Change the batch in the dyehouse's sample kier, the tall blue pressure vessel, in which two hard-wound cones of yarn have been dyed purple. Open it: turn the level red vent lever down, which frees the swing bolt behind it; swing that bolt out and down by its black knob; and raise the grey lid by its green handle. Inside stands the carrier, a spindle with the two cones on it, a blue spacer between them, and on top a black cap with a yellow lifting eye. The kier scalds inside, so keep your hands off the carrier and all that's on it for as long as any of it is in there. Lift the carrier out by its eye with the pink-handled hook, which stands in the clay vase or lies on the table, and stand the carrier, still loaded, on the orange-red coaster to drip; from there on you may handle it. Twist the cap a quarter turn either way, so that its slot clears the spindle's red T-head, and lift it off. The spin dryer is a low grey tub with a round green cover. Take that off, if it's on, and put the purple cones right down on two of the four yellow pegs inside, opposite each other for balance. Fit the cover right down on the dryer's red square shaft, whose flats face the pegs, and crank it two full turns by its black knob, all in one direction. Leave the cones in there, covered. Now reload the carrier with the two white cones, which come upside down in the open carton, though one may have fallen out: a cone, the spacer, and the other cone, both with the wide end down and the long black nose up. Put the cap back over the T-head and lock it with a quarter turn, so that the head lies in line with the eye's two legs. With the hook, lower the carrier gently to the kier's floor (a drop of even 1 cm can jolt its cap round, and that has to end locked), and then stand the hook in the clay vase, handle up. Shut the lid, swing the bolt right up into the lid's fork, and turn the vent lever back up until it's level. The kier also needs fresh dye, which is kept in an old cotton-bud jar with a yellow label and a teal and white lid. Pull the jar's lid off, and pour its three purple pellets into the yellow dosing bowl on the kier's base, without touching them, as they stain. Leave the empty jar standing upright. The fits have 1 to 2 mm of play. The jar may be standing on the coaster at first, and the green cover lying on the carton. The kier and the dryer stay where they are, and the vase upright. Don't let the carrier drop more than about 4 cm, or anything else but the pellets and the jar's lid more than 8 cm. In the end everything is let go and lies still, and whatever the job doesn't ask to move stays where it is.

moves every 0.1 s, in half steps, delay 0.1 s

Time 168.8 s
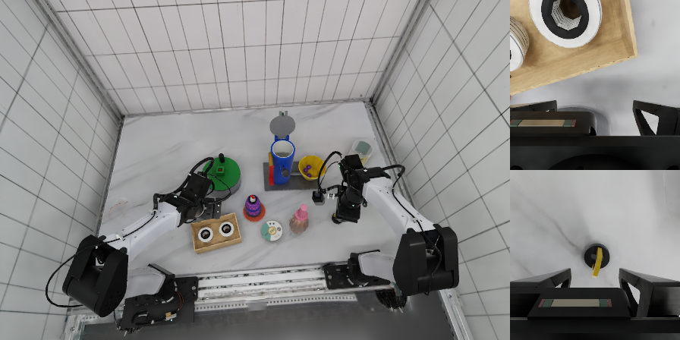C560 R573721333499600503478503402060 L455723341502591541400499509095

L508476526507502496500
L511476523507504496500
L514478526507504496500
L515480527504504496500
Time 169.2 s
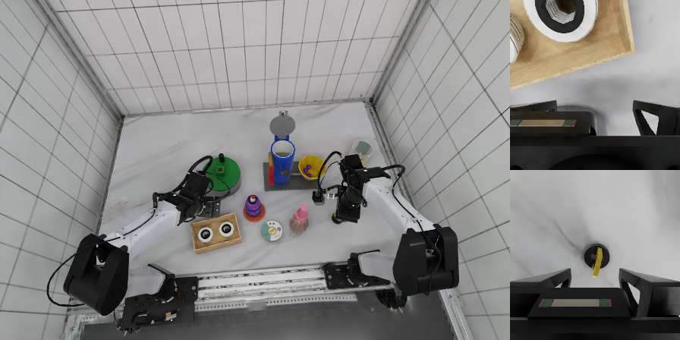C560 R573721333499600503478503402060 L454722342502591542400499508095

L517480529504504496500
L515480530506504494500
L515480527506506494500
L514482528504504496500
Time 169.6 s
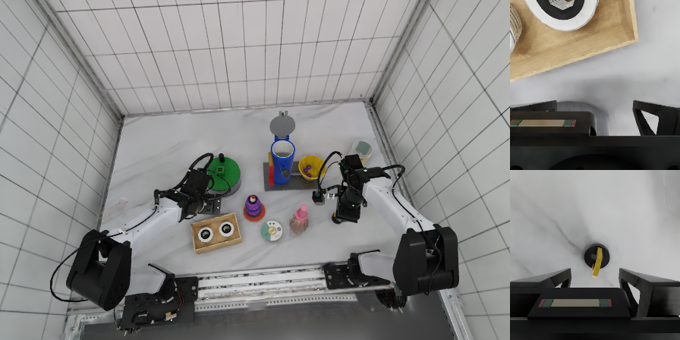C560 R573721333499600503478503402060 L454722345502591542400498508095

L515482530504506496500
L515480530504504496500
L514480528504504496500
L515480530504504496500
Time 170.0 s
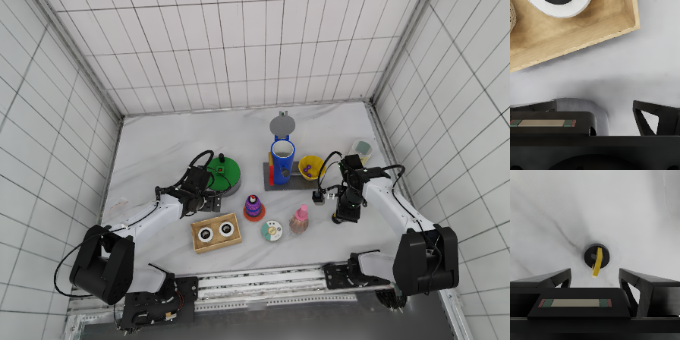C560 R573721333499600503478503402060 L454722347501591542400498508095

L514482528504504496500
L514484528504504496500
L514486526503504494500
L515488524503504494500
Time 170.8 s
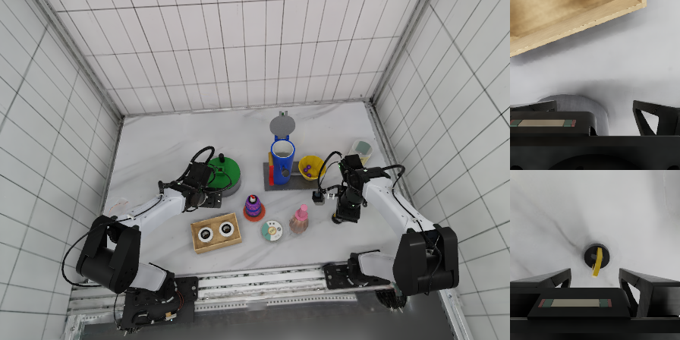C560 R573721333499600503478503402060 L454724350500591540400497507095

L515482513503504494500
L515482513503504494500
L515482513503504494500
L514484512503504494500
L510488507
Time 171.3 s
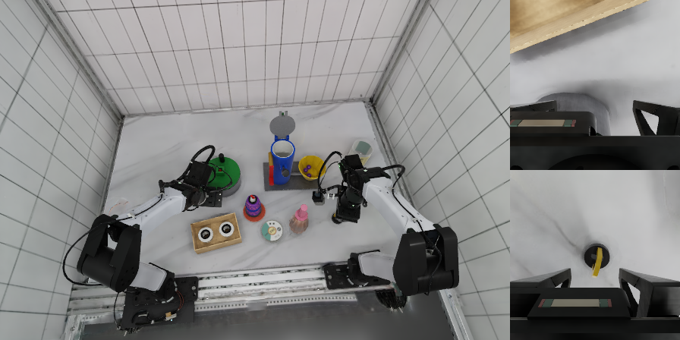C560 R573721333499600503478503402060 L455723352501591541400498508095

L506494503
L503498500
hold
hold
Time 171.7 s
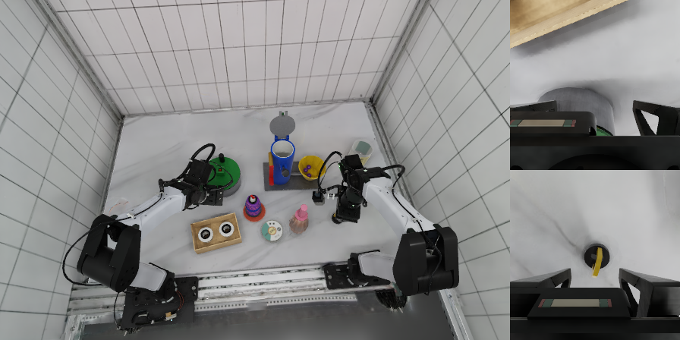C560 R573721333499600503478503402060 L456722352503591542400500509095

hold
L499500504
L500500508
L500500514
L500502514
L500502514
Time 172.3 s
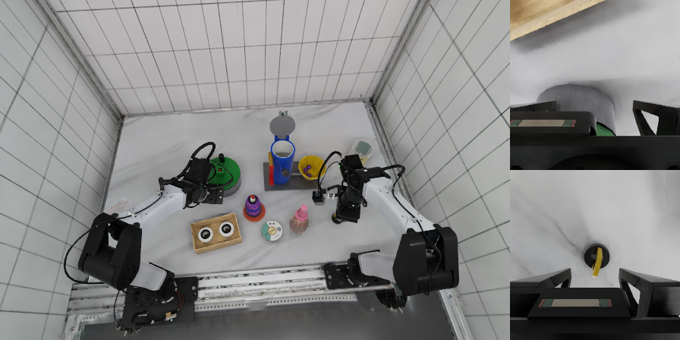C560 R573721333499600503478503402060 L456722354504591542400500509095

L500500517
L500500500500500500500
L500500500500500500500
hold
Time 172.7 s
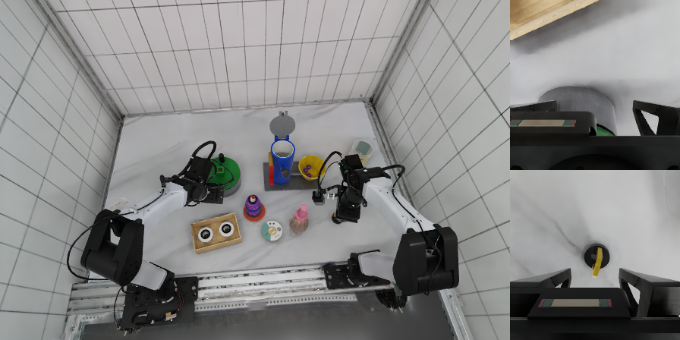C560 R573721333499600503478503402060 L457723354504592539401499510095

hold
L499498504
L500498508
L500496508
L500498508
L500498508
L500498508
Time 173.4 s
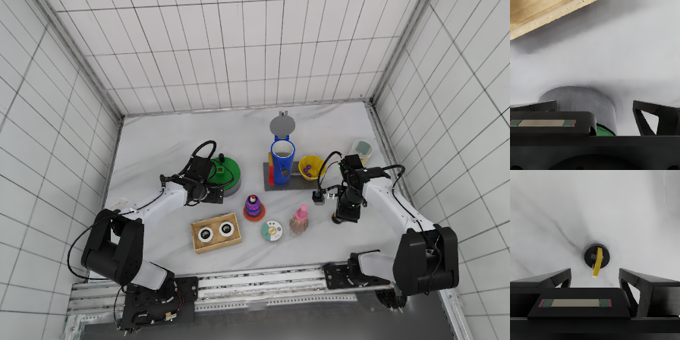C560 R573721333499600503478503402060 L457722354504592539401499511095

L500498508
L501498507
L501498507
L500498508
L500498508
L498496507
L498496507
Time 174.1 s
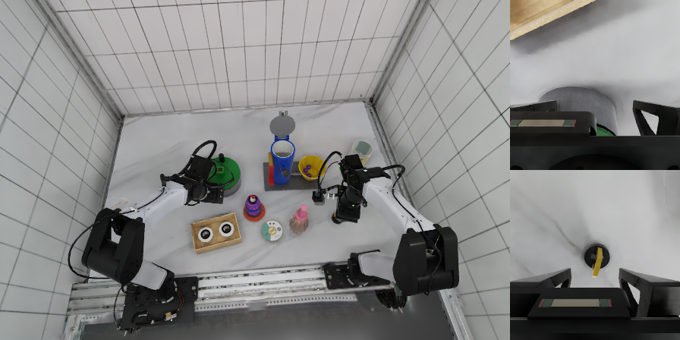C560 R573721333499600503478503402060 L457723354504592538401499511095

L498496507
L500496506
L500496506
L500496506
L499498501
L500498494506502500500
L500500489507504502500
L499500487507504502500
L500498489507502502500
L500496489
L500496489
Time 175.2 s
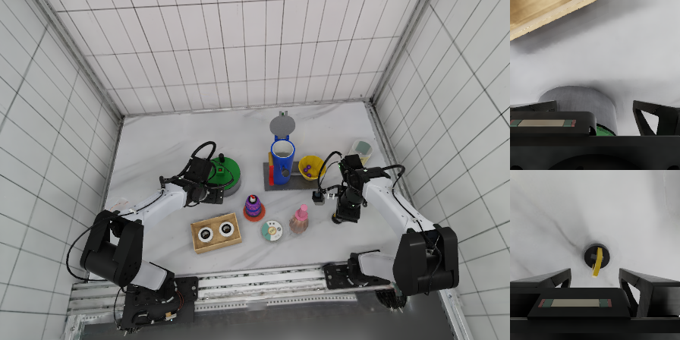C560 R573721333499600503478503402060 L457723354505591541401500511095

L500496489
L500496489
L500496489
L500498489
L499504490
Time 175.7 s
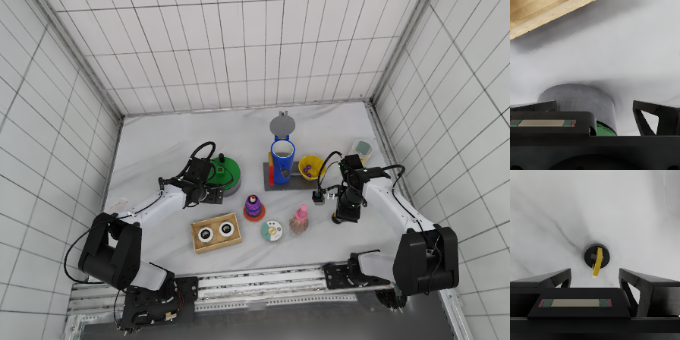C560 R573721333499600503478503402060 L456721354504590543401499511095

L499508490
L499508490
L499508490
L499508490
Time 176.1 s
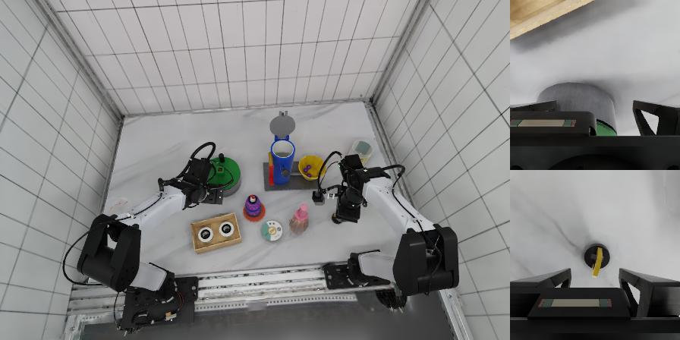C560 R573721333499600503478503402060 L456721354504590544401499511095

L499508490
L500506492
L500504492
L502504493
L502504493
L500504494
L500504494
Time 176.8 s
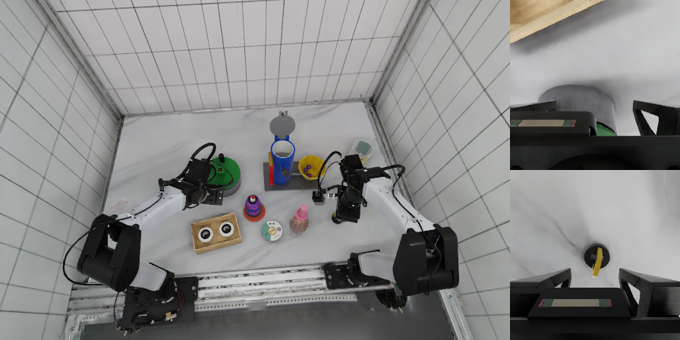C560 R573721333499600503478503402060 L456722353503590543401498512095

L500502497
hold
hold
L501502504499508496500
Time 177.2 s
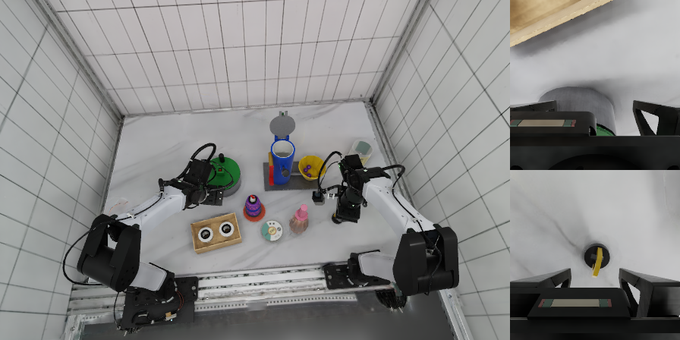C560 R573721333499600503478503402060 L456722353503591542401498512095

L503502509499514496500
L504500513499520496500
L504500518500522497500
L505496523503524497500
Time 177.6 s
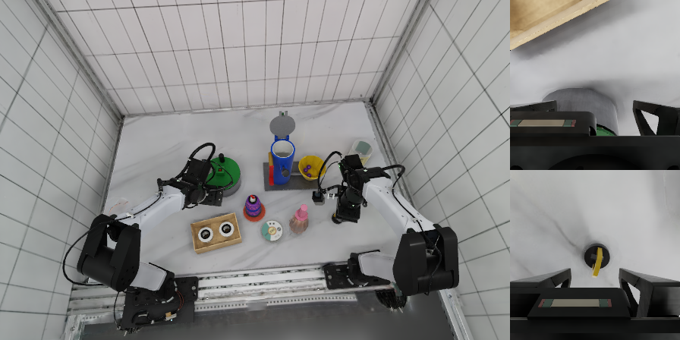C560 R573721333499600503478503402060 L456722353506591541401500516095

L508490528506524497500
L508484531509520497500
L509482533509520497500
L508484531509522497500
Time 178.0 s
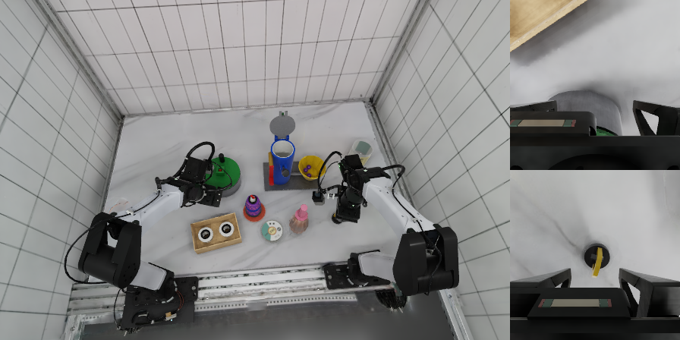C560 R573721333499600503478503402060 L456723353510592539403500525095

L507488530507522499500
L507488530507524499500
L508488528507526499500
L507488527507526499500
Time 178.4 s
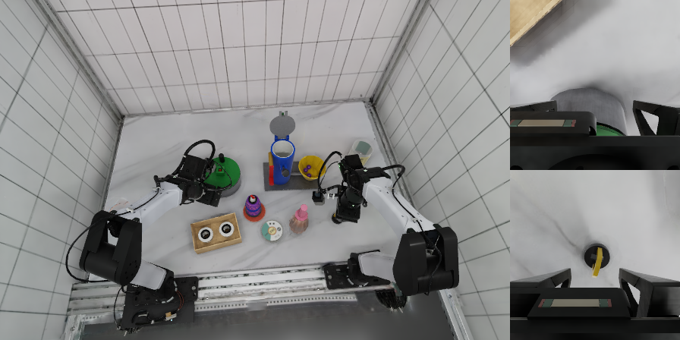C560 R573721333499600503478503402060 L456723354514592538406500533095

L507490524504526499500
L507492521504526499500
L505492520501526499500
L505494517501526499500
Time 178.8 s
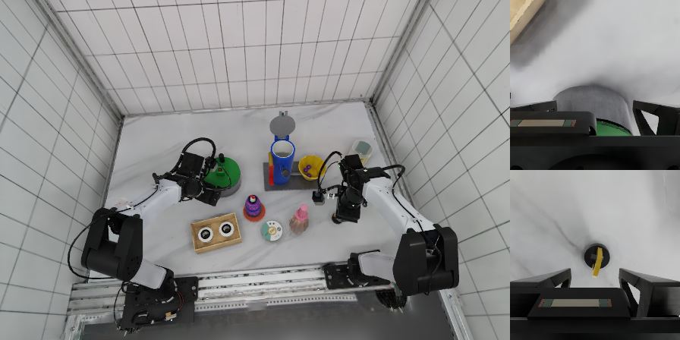C560 R573721333499600503478503402060 L457722356517591537410500543095

L507494518501526499500
L508494517503526497500
L508492517503526497500
L507492518503526497500
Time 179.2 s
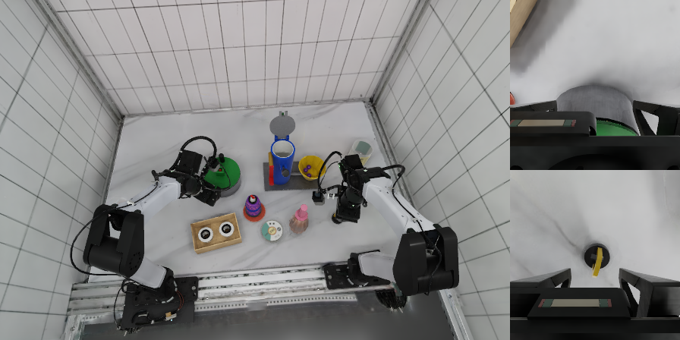C560 R573721333499600503478503402060 L457723356521592534415500552095

L508492520503526497500
L508492520503526497500
L508492517503526497500
L508492517503526497500
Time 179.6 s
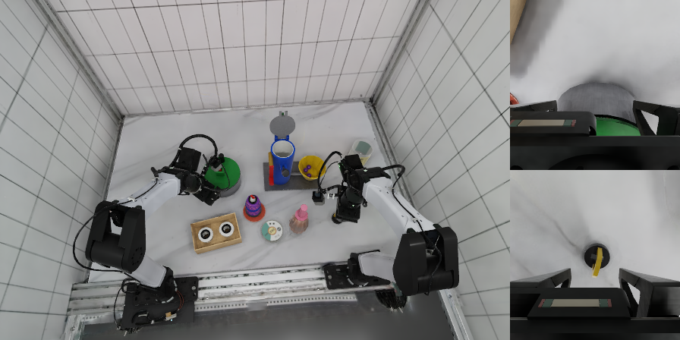C560 R573721333499600503478503402060 L457723357524592532421500561095

L508492517503526497500
L508494517501526496500
L510494516501526496500
L512492519503526494500
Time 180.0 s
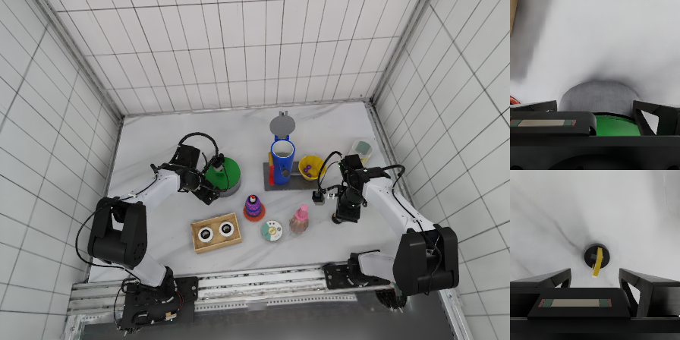C560 R573721333499600503478503402060 L457723358527592528427500568095

L518490521507528493500
L500500500500500500500
L500500500500500500500
hold
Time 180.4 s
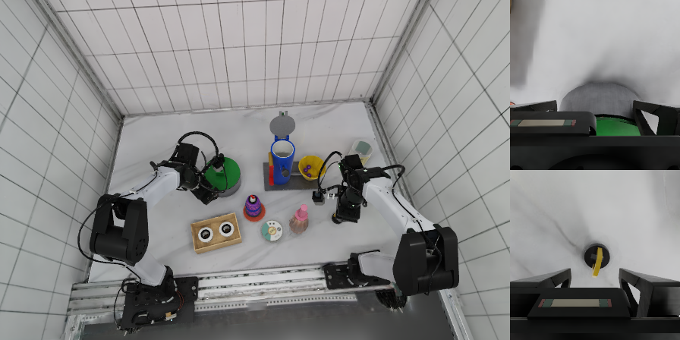C560 R573721333499600503478503402060 L457723358527593526431500572095

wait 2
L504496504
L508496506
L508496506
L510496507
L510496507
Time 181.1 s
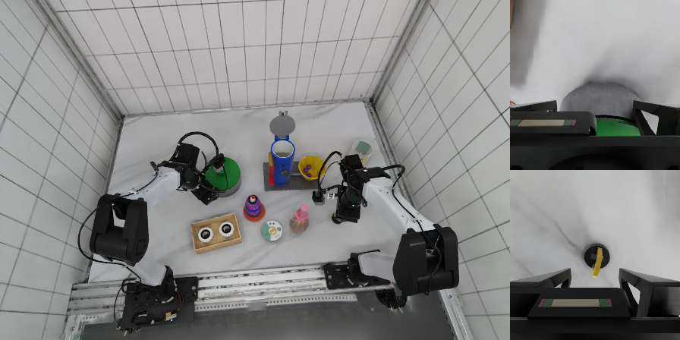C560 R573721333499600503478503402060 L457723358526593526430500572095

L508496506
L508496506
L508496506
L510496507
L508496506
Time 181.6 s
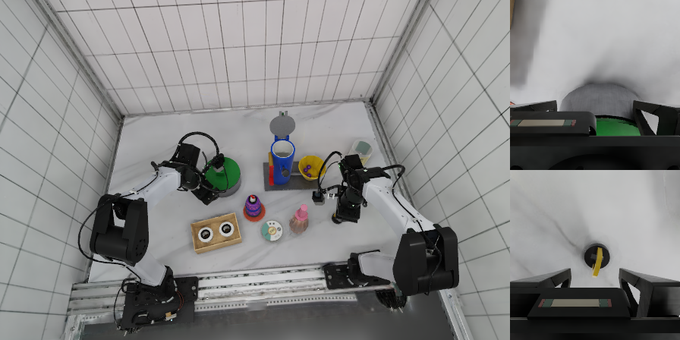C560 R573721333499600503478503402060 L457724358526593526430500571095

L507494507
L507494507
L507496507
L507496507
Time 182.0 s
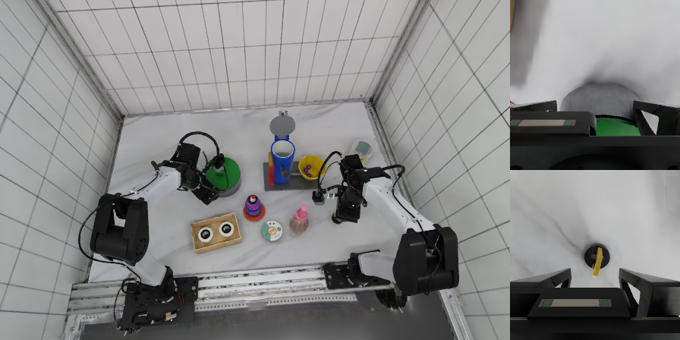C560 R573721333499600503478503402060 L457723358525593525430500571095

L500500500500500500500
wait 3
L490502484496500501500
L483504469490500501500
L479470464490500501500
L475436460487500501500
L475400460489500503500
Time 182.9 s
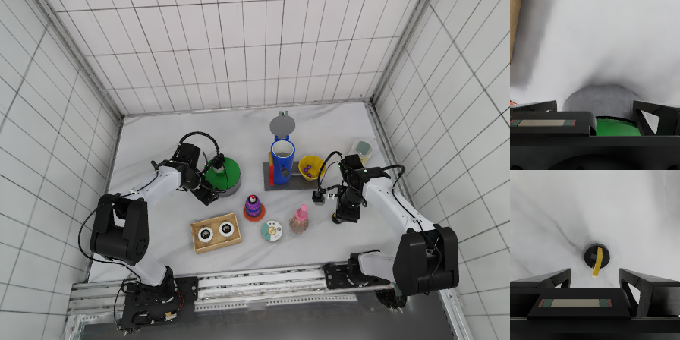C560 R573721333499600503478503402060 L457722356526594523430502571095

L471380464490498507500
L478404471476496521460
L486436477464494535460
L501476499456494543475
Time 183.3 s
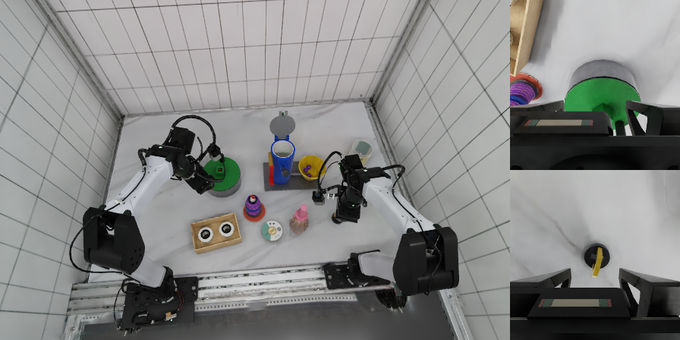C560 R573721333499600503478503402060 L458702358525594524431500572066

L508508506453492546500
L501518510456490546500
L482512496467490538500
L475512491476490529500
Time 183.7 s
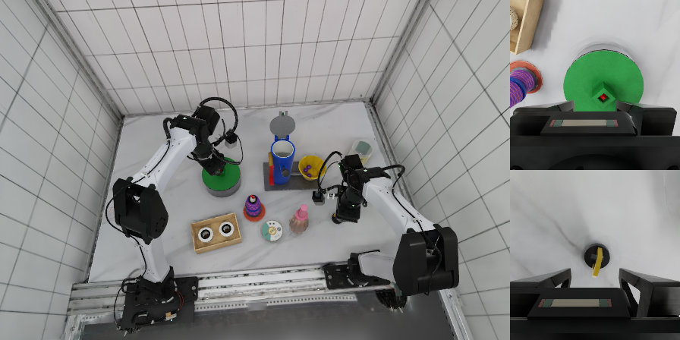C560 R573721333499600503478503402060 L467700367511599510432500574053

L473514493481492524500
L480518503486494520500
L483522505487494518500
L483520500488496517500
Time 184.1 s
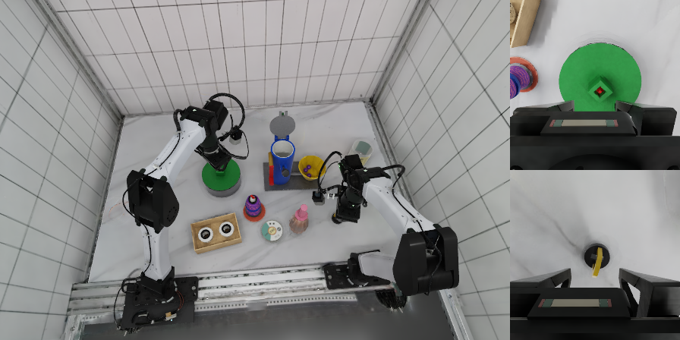C560 R573721333499600503479503402060 L468701370506600506431500573053

L482516498490496515500
L479514495491494514500
L475512494491494514500
L473518493493494513500
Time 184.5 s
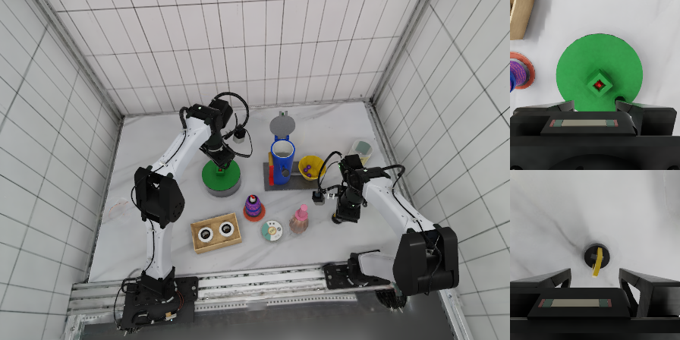C560 R573721333499600503479503402060 L470702372505600505432500573053

L473522493493494513500
L473526493494494511500
L472526488493496513500
L472524488493496513500
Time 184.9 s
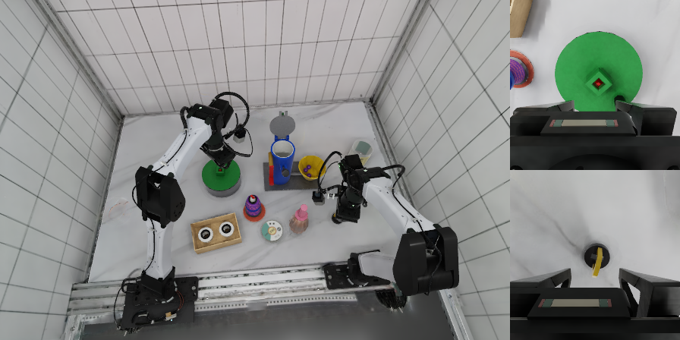C560 R573721333499600503479503402060 L471702373505600505431499573053

L470518487493496513500
L470518487493496513500
L470518487493496513500
L469518485493496513500
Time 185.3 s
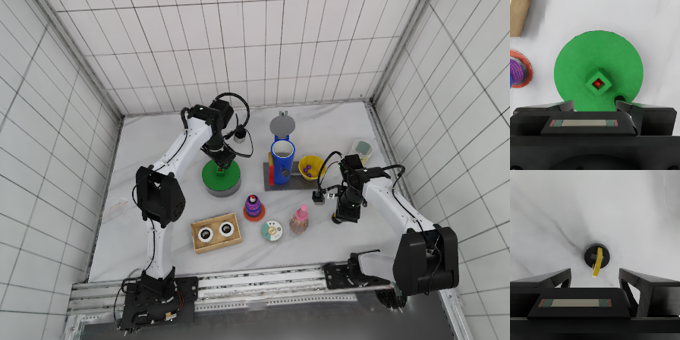C560 R573721333499600503479503402060 L471703373504600505431499573053

L473512487493496510500
L480506491496496507500
L487500496
L490500496
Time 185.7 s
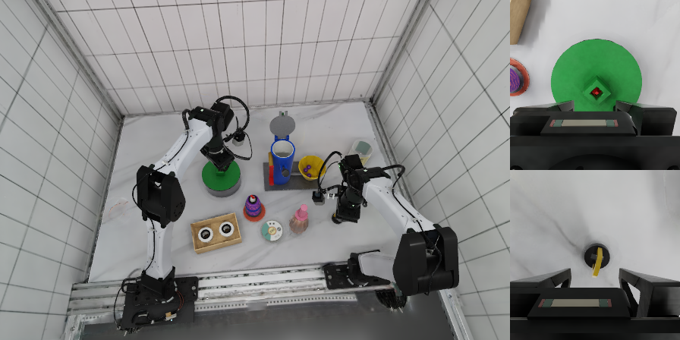C560 R573721333499600503479503402060 L469705372500600504431497573053

L494498497
L494498497
L496498499
hold
